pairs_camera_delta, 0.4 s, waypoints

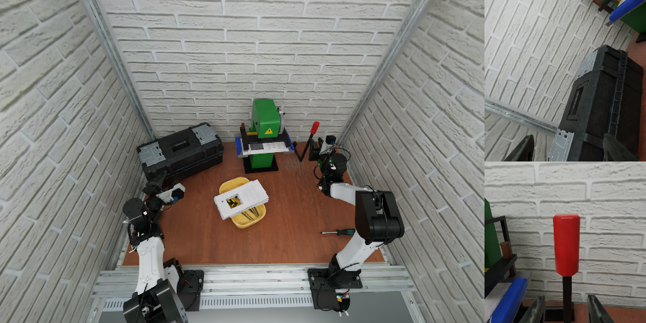R 338 -96 902, -13 -83 54, 99 -9 11, 35. L -280 66 754, 26 -76 60, 45 64 62, 59. Camera 900, 3 -62 -79

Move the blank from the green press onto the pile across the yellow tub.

R: position x=-19 y=+28 z=-12 rotation rx=-1.4 ry=+7.6 rz=-4.5 grip=+10 | L: position x=+1 y=+0 z=+0 rotation rx=+0.0 ry=+0.1 rz=-0.4 grip=+1
